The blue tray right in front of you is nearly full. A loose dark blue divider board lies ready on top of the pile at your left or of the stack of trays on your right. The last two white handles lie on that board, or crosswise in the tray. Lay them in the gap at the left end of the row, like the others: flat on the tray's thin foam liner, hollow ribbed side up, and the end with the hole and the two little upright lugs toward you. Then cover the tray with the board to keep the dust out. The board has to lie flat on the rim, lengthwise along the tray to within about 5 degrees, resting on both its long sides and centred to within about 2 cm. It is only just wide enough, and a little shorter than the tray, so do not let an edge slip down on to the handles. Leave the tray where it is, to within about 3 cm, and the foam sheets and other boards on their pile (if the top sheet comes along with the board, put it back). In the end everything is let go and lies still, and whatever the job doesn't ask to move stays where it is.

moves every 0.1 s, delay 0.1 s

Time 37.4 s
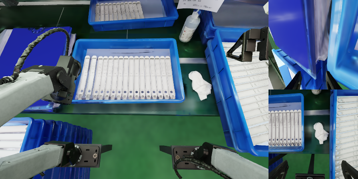C567 R575566304499589545600503497093 L414622293434575506575566497045

L496494501502499502500
L498497500
hold
hold
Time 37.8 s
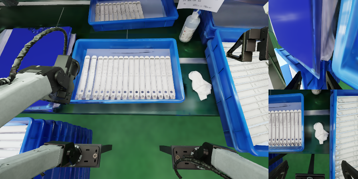C567 R575566304499589545600503497093 L413621293432573507573568498045

hold
L495502501
L489505502
L486509502
L487513503
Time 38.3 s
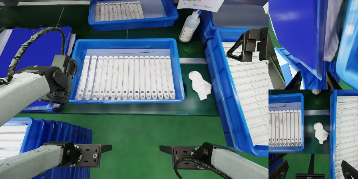C567 R575566304499589545600503497093 L410621293432573506573568500045

L493511503
L495510505
L495511505
L494512504
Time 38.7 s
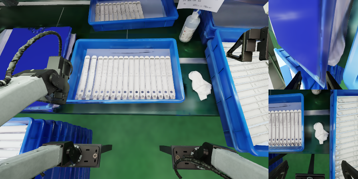C567 R575566304499589545600503497093 L407623293431573506573569500045

L497511503
L498511503
L497512503
L496514502
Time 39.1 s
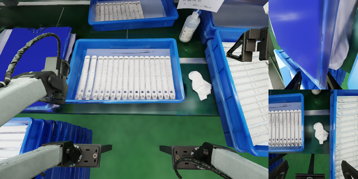C567 R575566304499589545600503497093 L405624294431572507572569500045

L496515502
L499513502
L501510502
L502509501
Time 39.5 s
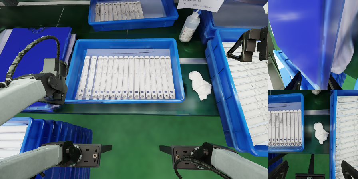C567 R575566304499589545600503497093 L403626294431572507572569500045

L502509500
L502509500
L502509500
L503508500
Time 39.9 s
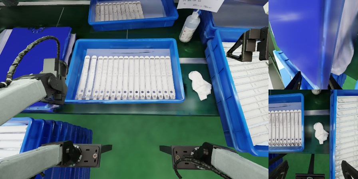C567 R575566304499589545600503497093 L403626294431572507572569500045

L503506500
L502503500
hold
hold
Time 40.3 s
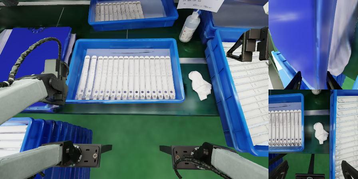C567 R575566304499589545600503497093 L404628294432573507573568499045

hold
hold
hold
L500500500499500501460
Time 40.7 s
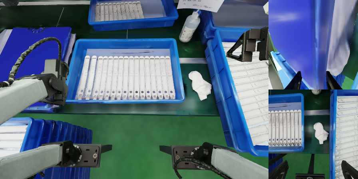C567 R575566304499589545600503497093 L404628294432573507573568499045

L500500500499500501460
L500500500500500501476
L505504501500500496480
L506506501500500495480
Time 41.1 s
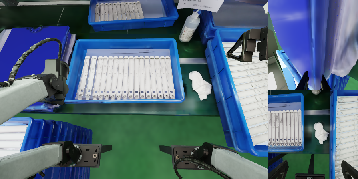C567 R575566304499589545600503497093 L402626294428569506569572499020

L506506501500500495480
L506506501500500495490
L507492500501500502490
L507479500502500509490
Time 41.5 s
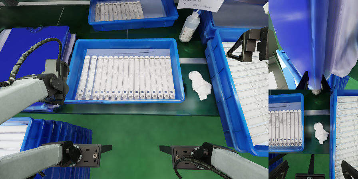C567 R575566304499589545600503497093 L402626294428569506569572499020

L504467498502499516490
L499458498503498522482
L494452496503498525484
L490449495503498527486
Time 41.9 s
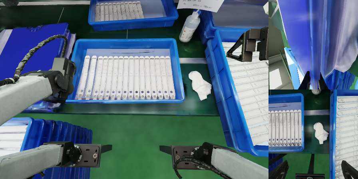C567 R575566304499589545600503497093 L404620295420560507560580499014

L487446495503498528488
L485442496504497529490
L487435496504498525492
L489428496503499522493
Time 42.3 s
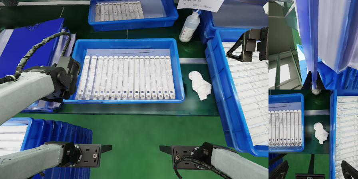C567 R575566304499589545600503497093 L403611293412548505548588500008

L488434499505500521493
L488444500506500521493
L488455500507500521493
L488459503508500520493
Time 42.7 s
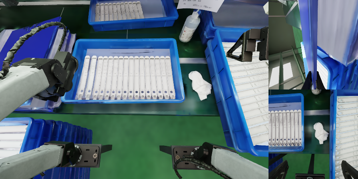C567 R575566304499589545600503497093 L404604292412547503547588497008

L489460505508501520493
L489461506509501520493
L489462507509501519493
L490465506508501518493
